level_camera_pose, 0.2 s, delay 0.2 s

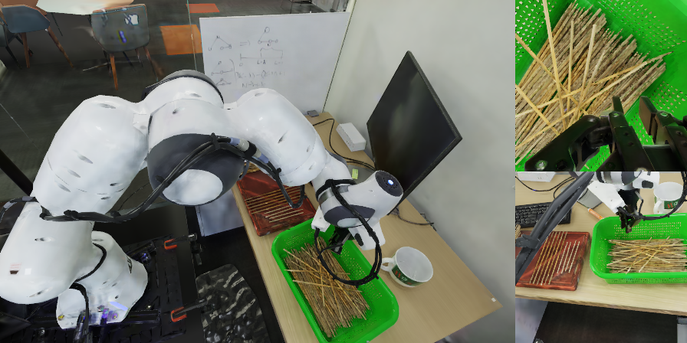R 285 746 372, -9 99 6, 46 -1 89, 24. Camera 875, 4 74 67, 100 -6 0
R571686343491599506546499589024

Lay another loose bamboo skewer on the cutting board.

R577689332487599512560498580024
